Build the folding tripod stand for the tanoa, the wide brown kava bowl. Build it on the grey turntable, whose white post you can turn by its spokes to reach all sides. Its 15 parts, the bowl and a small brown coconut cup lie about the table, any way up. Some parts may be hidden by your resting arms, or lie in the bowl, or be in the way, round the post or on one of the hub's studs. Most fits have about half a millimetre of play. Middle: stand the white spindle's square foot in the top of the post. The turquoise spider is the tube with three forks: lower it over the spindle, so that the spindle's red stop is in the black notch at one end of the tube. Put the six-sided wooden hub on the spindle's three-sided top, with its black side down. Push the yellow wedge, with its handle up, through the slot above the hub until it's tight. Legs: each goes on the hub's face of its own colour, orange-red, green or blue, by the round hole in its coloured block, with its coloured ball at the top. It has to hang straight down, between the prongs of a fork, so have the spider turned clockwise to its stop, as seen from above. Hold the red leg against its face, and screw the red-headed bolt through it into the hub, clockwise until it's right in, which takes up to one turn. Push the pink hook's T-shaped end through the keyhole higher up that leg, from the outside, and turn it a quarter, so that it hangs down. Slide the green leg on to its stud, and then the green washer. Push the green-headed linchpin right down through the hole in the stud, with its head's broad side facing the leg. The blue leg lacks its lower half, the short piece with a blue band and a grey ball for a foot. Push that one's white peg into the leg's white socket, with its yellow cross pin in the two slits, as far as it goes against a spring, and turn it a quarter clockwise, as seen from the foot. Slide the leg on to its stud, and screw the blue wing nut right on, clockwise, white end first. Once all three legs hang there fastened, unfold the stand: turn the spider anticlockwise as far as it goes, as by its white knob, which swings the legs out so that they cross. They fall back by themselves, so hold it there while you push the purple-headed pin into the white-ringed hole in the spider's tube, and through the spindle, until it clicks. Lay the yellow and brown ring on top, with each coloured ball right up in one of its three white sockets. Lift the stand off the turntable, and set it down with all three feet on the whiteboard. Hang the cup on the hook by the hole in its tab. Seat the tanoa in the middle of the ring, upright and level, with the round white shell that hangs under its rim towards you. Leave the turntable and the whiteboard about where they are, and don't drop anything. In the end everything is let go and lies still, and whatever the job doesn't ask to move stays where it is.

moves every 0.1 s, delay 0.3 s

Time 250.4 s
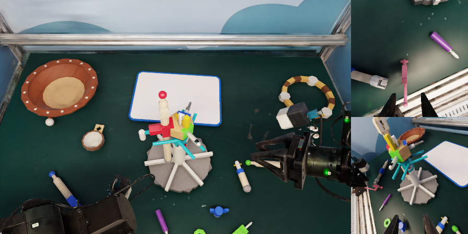C557 R544623308418544537552530580030 L467654275515596524591497458036

L495506500500500504500
L496504500
L497502500
L498501499
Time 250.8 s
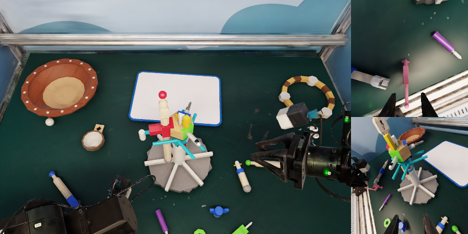C557 R544623308418544537552530580030 L466655275513596525591498459036

L498501499
hold
hold
hold
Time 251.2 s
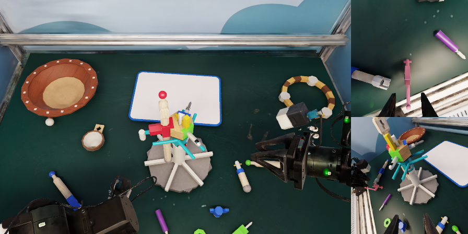C557 R544623308418544537552530580030 L466656275511596525591500459036

L505507504501500498500
L510513508502500496500
L510512508502500496500
L510512509502500496500
L509511509502500497500
L506512507
L505511506
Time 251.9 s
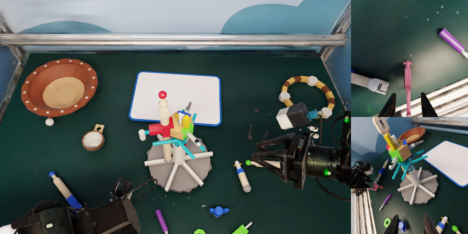C557 R544623308418544537552530580030 L466660275511596525591500459036

L505509506
L505508506501500498500
L504507505
L504507505500500499500
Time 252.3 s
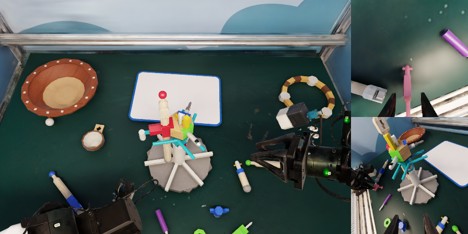C557 R544623308418544537552530580030 L466664276511596525591500459036

L503507505
L503506504
L503504503
L504501502
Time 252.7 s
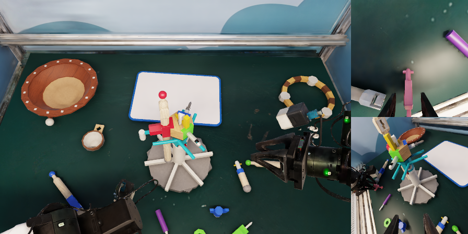C557 R544623308418544537552530580030 L466667277511596526591500459036

L504500502
L504500502
L503500502
L503500501
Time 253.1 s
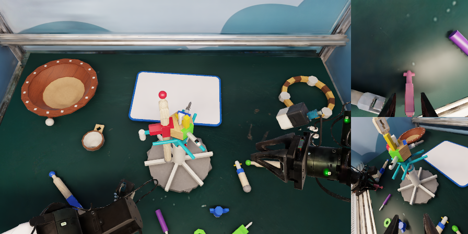C557 R544623308418544537552530580030 L466668277511596526591500459036

L502500501
hold
hold
hold
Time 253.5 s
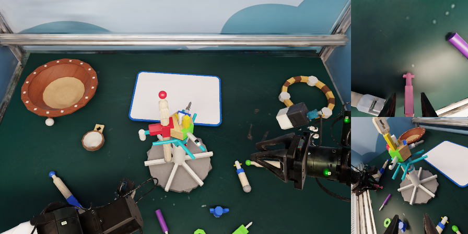C557 R544623308418544537552530580030 L467668278512596526591500459036

hold
L500500499500500501464
L500500499500500501464
L500500500500500501486
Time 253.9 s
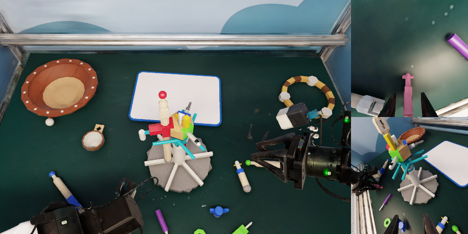C557 R544623308418544537552530580030 L467668278512596526591499459036

L499499500500499501492
L500499500500500501492
L500499500500500501492
hold
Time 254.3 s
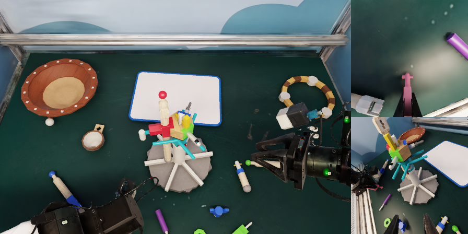C557 R544623308418544537552530580030 L467668278512596526591499459009

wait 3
L497490498499501502492
L493480494498503504492
L499467498498510498492
L505459502498516492492
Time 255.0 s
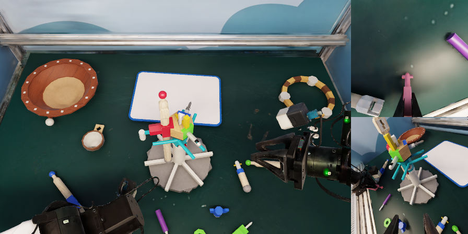C557 R544623308418544537552530580030 L467668278511596525591500459010

L508458509500521486492
L510461512502524484492
L509467513505527483492
L511469513508528482492
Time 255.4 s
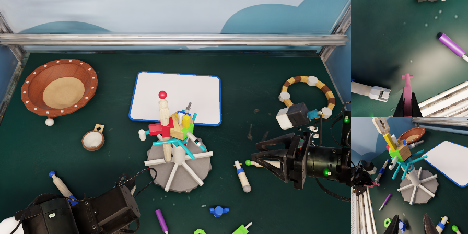C557 R544623308418544537552530580030 L467659279515596523588498453010

L512468514511528481492
L515466515515529479492
L516464517518528479492
L517463518521528479492
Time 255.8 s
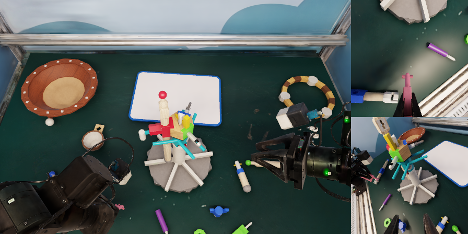C557 R544623308418544537552530580030 L466651284531592522579488439010

L517464517524527480492
L517464517525526481492
L515465517527525483492
L514467516527524484492
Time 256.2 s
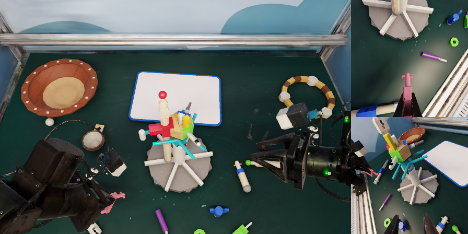C557 R544623308418544537552530580030 L466644290548584525564486424010

L513469515529522485492
L512470514530521486492
L511470514531520488492
L511468515531520489492
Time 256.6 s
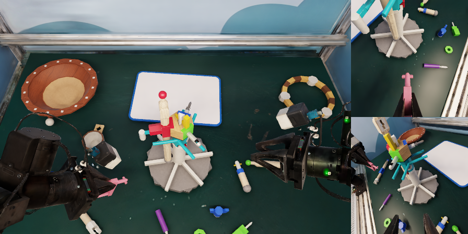C557 R544623308418544537552530580030 L467637296563572531549495413010

L510468514532519490492
L510470513533518491492
L509472512533517492492
L509472512533516493492
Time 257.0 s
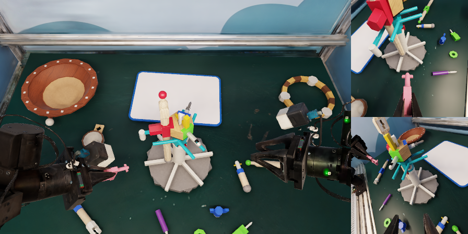C557 R544623308418544537552530580030 L468632301572559537537513408010

L508470512534515494492
L507470512535515494492
L506471511535514495492
L506471510535513496492
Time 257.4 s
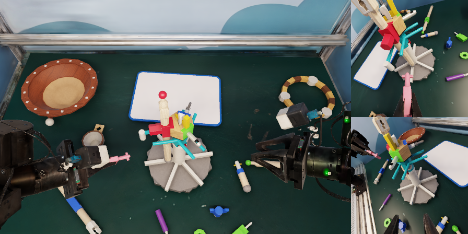C557 R544623308418544537552530580030 L469627306579546541527534410010

L507471509536513498492
L506471509536512499492
L505472509536511499492
L505473508536510500492
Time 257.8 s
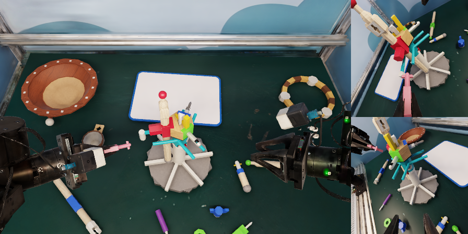C557 R544623308418544537552530580030 L469622310583533545521556420010

L505473506536509501492
L505473506536509501492
L505474505536508502492
L505476505536508503492
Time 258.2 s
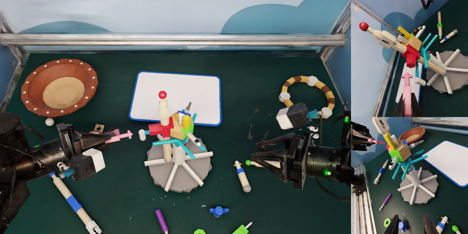C557 R544623308418544537552530580030 L470617315586522546515576437010

L505477504535507503492
L505478504535506504492
L506480503532506504492
L506482502530505504492
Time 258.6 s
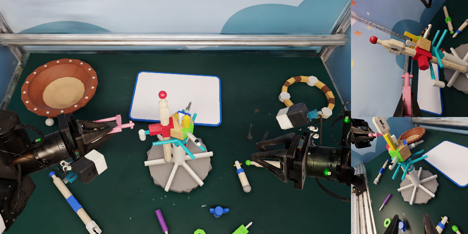C557 R544623308418544537552530580030 L471613319588512546510591459010

L507484502525504503492
L509485501522504503492
L513486500516503502492
L514487500513502501492
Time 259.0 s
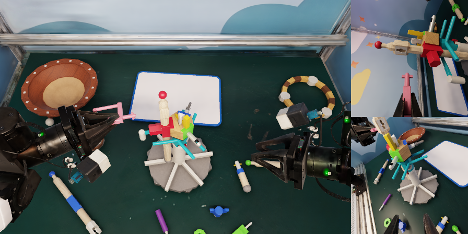C557 R544623308418544537552530580030 L472610322588505546505598480010

L514485500511501500492
L511484501510501499492
L509483501509500499492
L509483501508501499492
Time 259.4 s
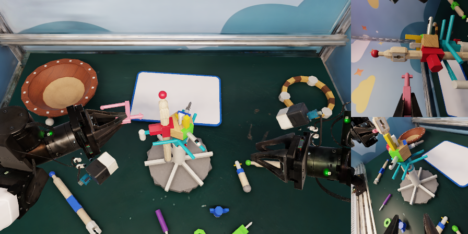C557 R544623308418544537552530580030 L477611322590504543502599488010

L509483500508501499492
L509485500508501499492
L506486499507501499492
L504486499507501498492
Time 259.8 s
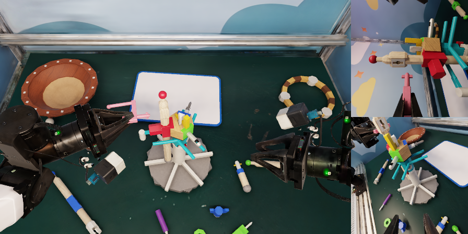C557 R544623308418544537552530580030 L480610323590503543501599490010

L501485499507501498492
L501485499507501498492
L501485499507501498492
L501485498507501498492
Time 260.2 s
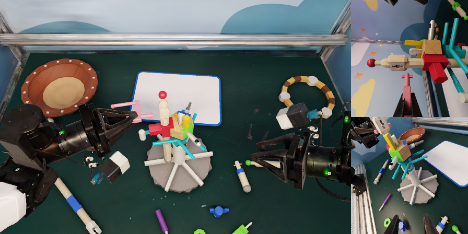C557 R544623308418544537552530580030 L482611323590504543501599490010

L501486498506501498492
L501490498505501499492
L501493498503501499492
L501497498
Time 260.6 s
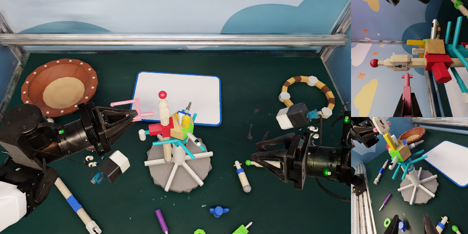C557 R544623308418544537552530580030 L482609323590502543502600493010

L500499498
hold
hold
hold
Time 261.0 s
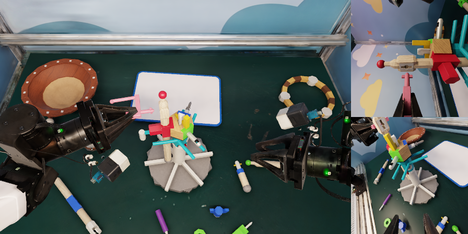C557 R544623308418544537552530580030 L482607323590499543503600497010

L503500499
L506500499500501501492
L507499500
L505500501
L502502502
L500505503
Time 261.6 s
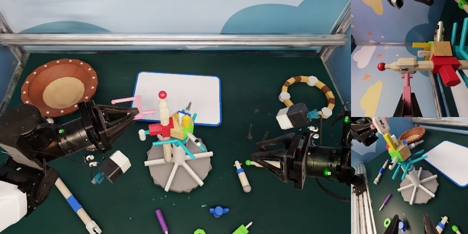C557 R544623308418544537552530580030 L483606322591499541503600497010

L499505504
L499505504
L499505503
L500504503
L500503503
L500502502
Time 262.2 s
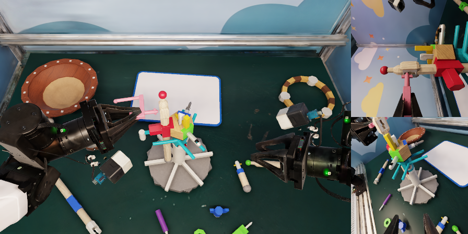C557 R544623308418544537552530580030 L484606322591498540503600498010

L500501502
hold
hold
hold
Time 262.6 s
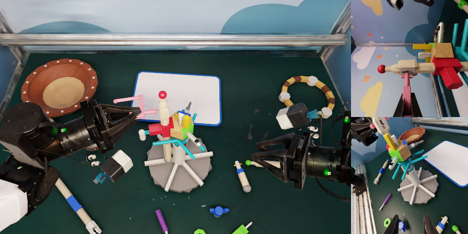C557 R544623308418544537552530580030 L484606322591499542502600497010

hold
L502500500
L504500501
L506500501
L506499501
L504498501
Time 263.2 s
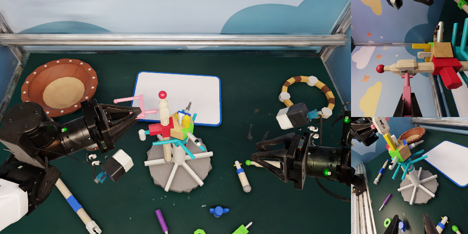C557 R544623308418544537552530580030 L484607323591500542502600497010

L502498501
hold
hold
hold
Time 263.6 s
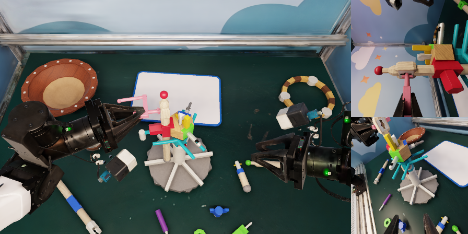C557 R544623308418544537552530580030 L486607323591500542502600496010

hold
L504499501
L508499502
L510499502
L510500502
L508501501
L507500501
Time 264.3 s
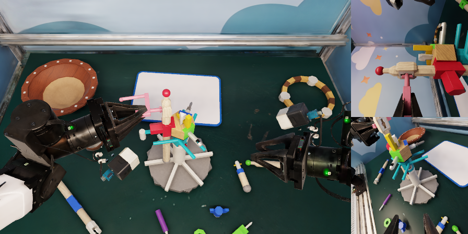C557 R544623308418544537552530580030 L487606324591500542502600497010

L507500501
L507500501
L504500501
hold
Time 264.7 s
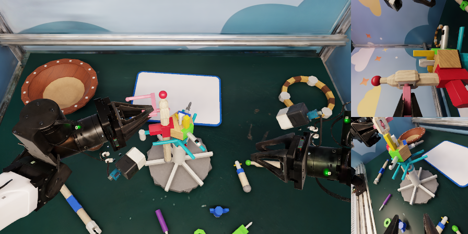C557 R544623308418544537552530580030 L490606324591500541502600497010

hold
hold
L500504500492501499492
L499507500485501498492
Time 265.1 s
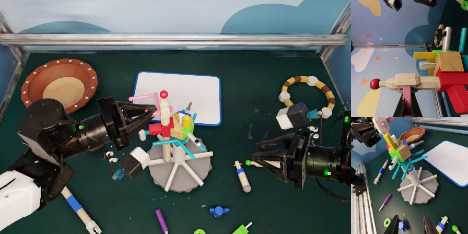C557 R544623308418544537552530580030 L492606324591500542502600497010

L499508500483501498492
L499509499477501497492
L498509498473501497492
L498510497468501496492
L498510495466502496492
L498510494465502496492
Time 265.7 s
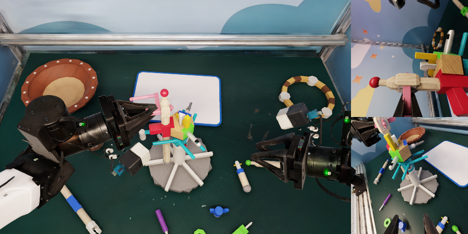C557 R544623308418544537552530580030 L492606325591502542504599485010

L498509492465503496492
L498509491465504495492
L498508489466504495492
L499508489467504495492
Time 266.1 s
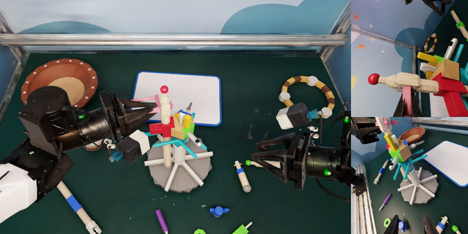C557 R544623308418544537552530580030 L492607326591509541509591460010

L500507489467504495492
L500507489467504495492
L500507490467504495492
L500506490467504495492
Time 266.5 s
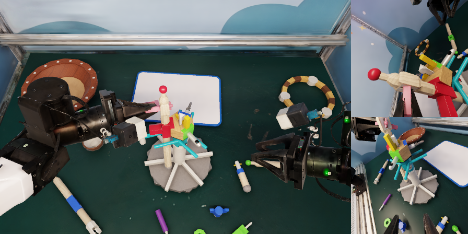C557 R544623308418544537552530580030 L491607326591515537513577437010

L499506490467504494492
L499506490467504494492
L499505490467504494492
L500504491468504495492
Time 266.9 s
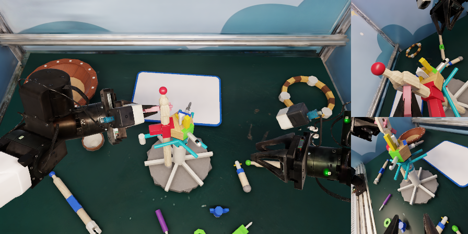C557 R544623308418544537552530580030 L491608325592520532516557419010

L499504492469504495492
L499504492470504495492
L499503492471504494492
L499502492473504495492
